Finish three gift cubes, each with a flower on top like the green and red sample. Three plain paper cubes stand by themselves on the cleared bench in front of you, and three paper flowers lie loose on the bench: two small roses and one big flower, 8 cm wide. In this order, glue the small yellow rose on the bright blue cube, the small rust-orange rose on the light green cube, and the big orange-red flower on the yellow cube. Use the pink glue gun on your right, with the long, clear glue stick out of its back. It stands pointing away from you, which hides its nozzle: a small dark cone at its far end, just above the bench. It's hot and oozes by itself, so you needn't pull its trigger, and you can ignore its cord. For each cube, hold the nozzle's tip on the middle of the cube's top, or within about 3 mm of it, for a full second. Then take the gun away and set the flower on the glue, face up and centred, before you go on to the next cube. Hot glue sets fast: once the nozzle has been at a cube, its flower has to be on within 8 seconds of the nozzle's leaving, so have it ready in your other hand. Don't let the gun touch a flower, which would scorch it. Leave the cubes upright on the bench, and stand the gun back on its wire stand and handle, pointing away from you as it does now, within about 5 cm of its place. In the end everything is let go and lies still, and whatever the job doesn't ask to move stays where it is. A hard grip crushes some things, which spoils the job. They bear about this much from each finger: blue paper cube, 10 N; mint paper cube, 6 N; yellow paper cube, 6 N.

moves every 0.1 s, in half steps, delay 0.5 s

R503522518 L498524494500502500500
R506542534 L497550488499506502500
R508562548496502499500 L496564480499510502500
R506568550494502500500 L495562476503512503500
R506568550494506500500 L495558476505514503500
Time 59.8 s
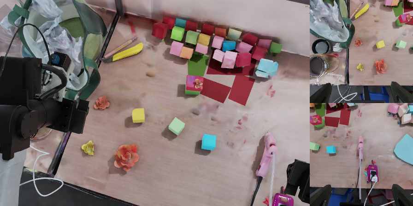C569 R580660275510590542596502472093 L451659314514588546597499474092

R508568548496506499495 L498560478505516503495
R508568550496508499495 L498564480503516503495
R510570549496508499494 L500566477503518503500
R508554535496506499494 L499546484502514501500
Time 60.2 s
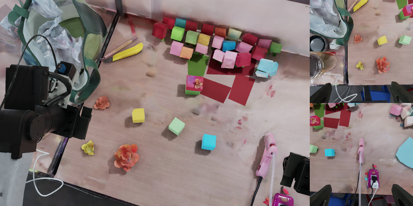C569 R581669282510590542596502473093 L450671312513589543596499472092

R508554535494506500494 L500544485502516501495
R508556541498506499494 L500550487504516501495
R508568550496506499494 L499564482503518503495
R504558534494506500494 L500546485502516501500
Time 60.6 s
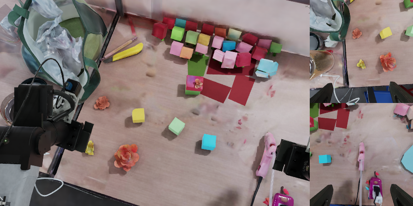C569 R583680291511591541596501472086 L449684308514590541594502466088

R505556530496506499494 L501548489502516501494
R507556531498506499494 L503558495504516501494
R506566534498504499494 L502572491502516501500
R502566522496504499494 L503572495502516501500
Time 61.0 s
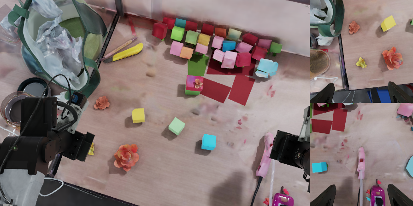C569 R584690298511591539596500471077 L449694305514591539591503460082

R501554512496504499494 L502560501502512501500
R500538506 L505550503502510499500
R502528506 L505540503499508498500
R499524504 L505534503499506498500
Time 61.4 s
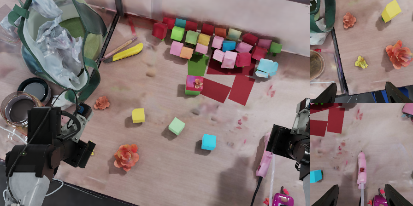C569 R586699304512592538595500470069 L448706304515591538588505454076

R499522504 L504528505
R499520504 L504524505
R499518504 L504520505
R499516504 L504514505
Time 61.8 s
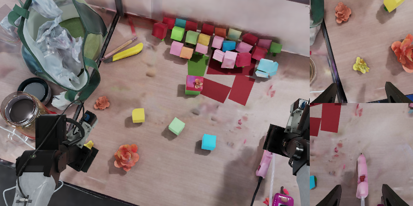C569 R586706305512592537595499470063 L448716304515591538586506450076

R499512502 L506514505
R499510502 L506514505
R499508502 L506516505
R499508502 L505510503
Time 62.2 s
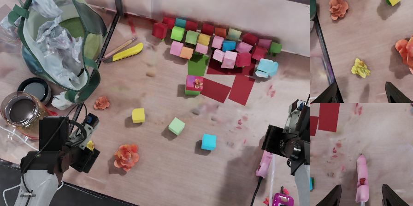C569 R586708306512592537595499470063 L448720304515592537586507449076

R499508502 L505504503
R499508502 L505500503
R499506502 L505498503
R499506502 L505498503
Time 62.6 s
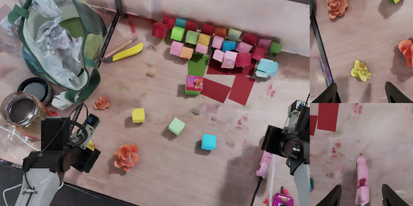C569 R586709306512592537595499470063 L448722305515591537586507449076

R499506502 L505498503
R499506502 L506498505
R499506502 L506498505
R499504502 L503498503
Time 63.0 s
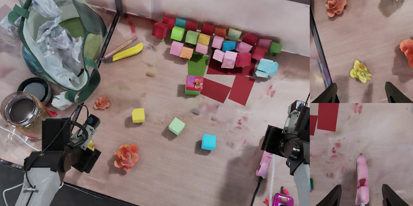C569 R586709306513592537595499470063 L448723305515592537586506449076

R500504500 L503500503
R500504500 L503500503
L503500503
hold
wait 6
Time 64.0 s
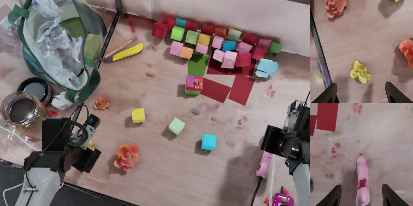C569 R586709306513592536595499469063 L448723305516591537586506449076

hold
hold
R501518504497500503500 L498514499496500499500
R502536506495500504500 L494528500492500500500
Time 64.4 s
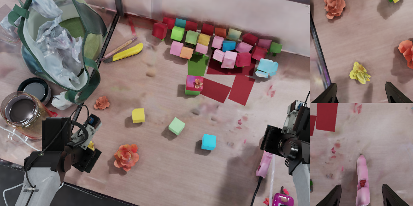C569 R586710306513592536595499469063 L449723305517591538585506448076

R502548506491502505500 L493540498487500500500
R501544502491502505500 L496538499488502501500
R501530502495502504500 L498528499490502501500
R501522504 L498520501492502500500
R501520504496502501500 L499516502
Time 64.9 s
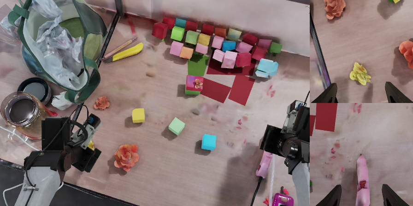C569 R586712307513593535595499469063 L448725305517592536585504448076

R501520502 L500514506496500501500
R501516502 L501510504
R504510505 L501512502496500499500
R504510505498500501500 L501510504
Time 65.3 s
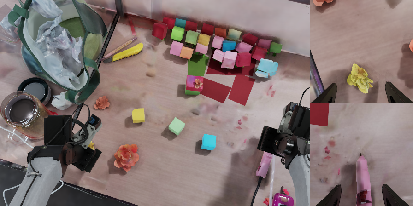C569 R586719307511594532595499468063 L448731305517594529585501448076

R501514502 L501510504496500501500
R501512502 L501506504
R503504503 L501506504496500501500
R503500503 L500502506
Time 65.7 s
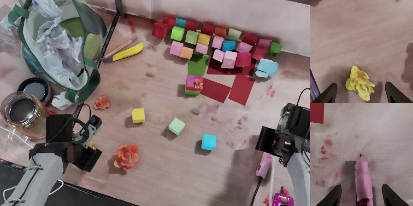C569 R587722308511595530594499467063 L448734305517595528585500447076

L500500506
L500500506
L500500506
L500500506
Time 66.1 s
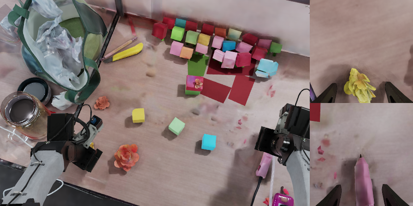C569 R587724308511595528594499467063 L448736305517595525585498447076

L500500506
L500500506
L500500506
L500500506
L500500506
L500500506
L500500506
L500500506
R501498502498500501460 L500500506
R501498502498500501460 L500500506
R501498502500500500460 L500500506
R501494504500500500474 L500500506
R501494504500500500475 L500500506
R501494504500500500475 L502500506
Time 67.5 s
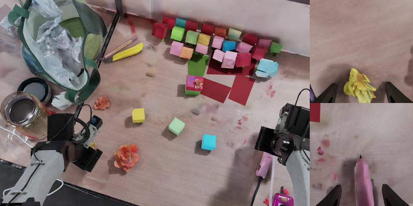C569 R587725308510595528594499467043 L448736305517595525585498447076

R501494504 L500500506
R501494504 L500500506
R501494504 L500500506
R501494504 L500500506
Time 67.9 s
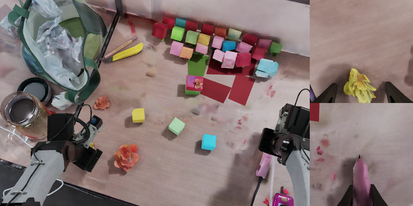C569 R587725308510596528594499467026 L448736305517595525585498447076

R501494504 L500500506
R501494504 L500500506
R501496502 L500500506
R501496502 L500500506
R501496502 L500500506
R501496502 L500500506
R501496502 L500500506
R501496502 L500500506
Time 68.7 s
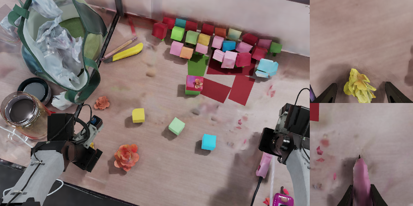C569 R587725308510596527594499467026 L448736305517595525585498447076

R501496502 L500500506
R501496502 L500500506500500500495
R501496502 L500500506500500500495
R501496502 L502498506500500500494
R501496502 L503498503498500501494
R501496502 L503498503498500501494
R501496502 L503498503500500500494
R501496502 L503498503499500498494
L505498503498500499494
L505498503498500499494
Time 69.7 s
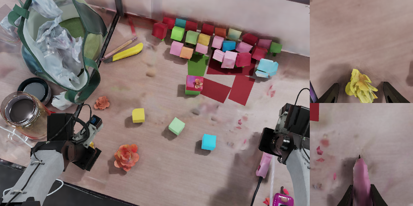C569 R587725308510596527594499467026 L447736306517595526585499448067

L505498503499500498494
L505498503499500498494
L504498501498500499494
L504498501498500499494
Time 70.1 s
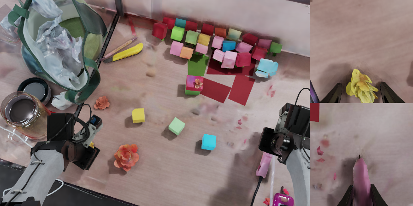C569 R587725308510596527594499467026 L447736306516595526585500448059

L504498501498500499494
L504498501498500499494
L506498500498500499494
L504498501499500498495
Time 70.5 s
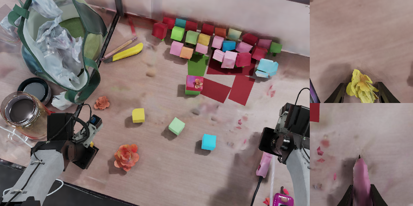C569 R587725308510596527594499467026 L447736306516595526585500448050

L502498501499500498495
R503466510508500498490 L503468512506500498507
R508434521513500496490 L505440524512500499500
R505400515511496495490 L504400526515500500500
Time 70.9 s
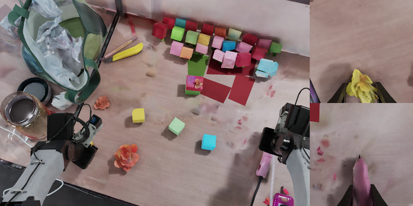C569 R587725308510596527594499467026 L447736306516595526585500448046

R500376508511492495490 L501370531519500501500
R497396503506482492490 L508370527517500501500
R492428502502472491490 L516382525513500500500
R487460498496466493490 L521396521510500499500
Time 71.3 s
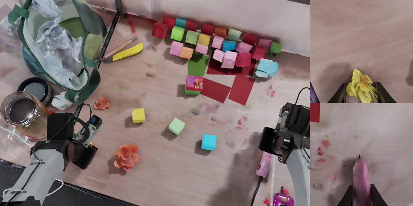C569 R587723308510596528594499467026 L447735304517596523585497448046

R481476493491462492490 L538412529508500500500
R478476496492458494490 L554422536508498500500
R477478499492458494490 L559434539506496500500
R477480499492456494490 L562456540501494504500
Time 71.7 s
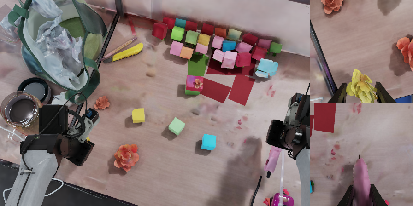C569 R587706309511595530596498472026 L448717306517595525585498447046

R474486497490456495490 L562468542501492504500
R474490497491458497490 L562472542502492506500
R473494502493458496490 L561472545504490505500
R474498505493458496490 L562470548506490505500
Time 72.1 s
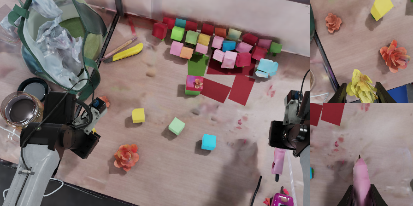C569 R585703307510596526599493488026 L457706309520595525582498443046

R473500506491458497490 L563470552505492503500
R473502506491458497490 L565468552505492503500
R474508505489458497490 L568468553507492502500
R474510504489458497490 L568468553507494504500
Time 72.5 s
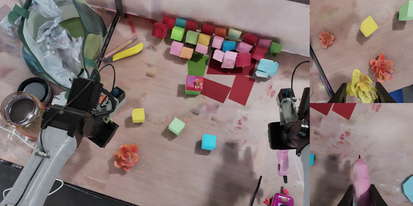C569 R583699306509597523599489507026 L469703315520595523582497442046

R474510505488458495490 L567470551507494504500
R474510505488458495490 L568472553507494504500
R476510505488458495490 L569472550507494502500
R476512505488456495490 L570476552507494502500
